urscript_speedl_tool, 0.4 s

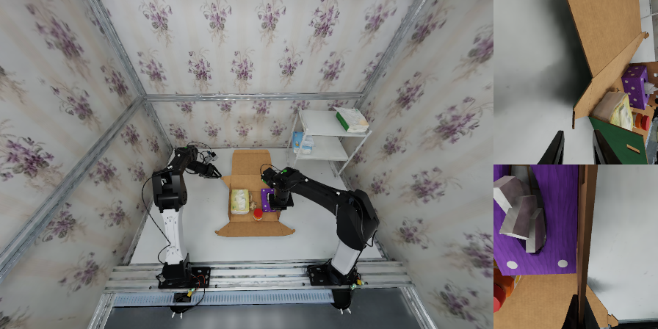R 159 708 314, 7 100 -6, 100 -7 2, 3. L -159 716 515, 75 67 3, 63 -69 -36, 28. Camera 788, 0 77 64, 100 -1 0

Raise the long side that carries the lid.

speedl(in_tool([0.000, 0.000, 0.000, 0.00, 0.00, 0.00]), a=5) # right
rq_move(255) # right
speedl(in_tool([-0.001, 0.000, 0.025, 0.00, 0.00, -0.01]), a=5) # left
rq_move(177) # left
